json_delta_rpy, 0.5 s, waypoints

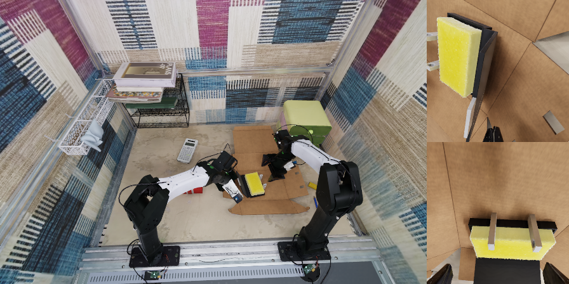R 326 -210 88, -1 35 -94, -99 -16 -5, 84. L 281 -38 92, 22 -47 -85, -36 77 -52, 0. Camera -109 46 883, 63 0 -78, -3 -100 -3

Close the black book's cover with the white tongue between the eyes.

{"right": {"position": {"x": -18.1, "y": -3.4, "z": 0.3}, "rotation": {"roll": -0.6, "pitch": 3.7, "yaw": 0.0}}, "left": {"position": {"x": -0.1, "y": 0.1, "z": -0.2}}}
